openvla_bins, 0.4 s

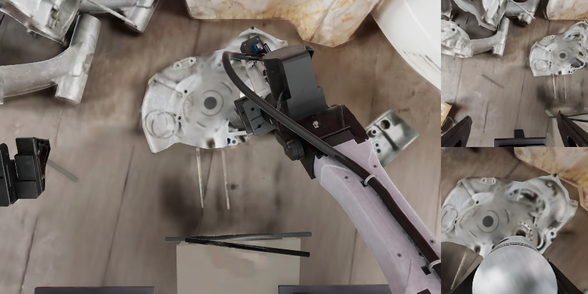R 67 -89 696, -26 -31 92, 89 -45 10, 64. L -261 1 462, 1 -32 95, 100 1 -1, 92. Camera 876, 2 -15 -99

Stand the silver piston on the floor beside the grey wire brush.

93 142 125 128 126 115 63 128 128 128 128 128 128 255
